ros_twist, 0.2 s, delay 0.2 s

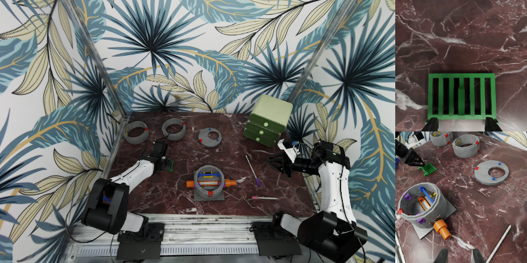R 237 -268 253, 46 73 -50, 78 -61 -18, 21. L 318 238 59, 44 0 -90, -1 -100 -1, 43. Camera -99 68 890, 61 -2 -79, -1 -100 2

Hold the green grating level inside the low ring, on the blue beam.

right_twist: {linear: {x: 0.000, y: 0.000, z: 0.000}, angular: {x: 0.00, y: 0.00, z: 0.00}}
right_gripper: {position: 0.022}
left_twist: {linear: {x: 0.019, y: -0.004, z: -0.032}, angular: {x: -0.01, y: -0.03, z: 0.00}}
left_gripper: {position: 0.043}
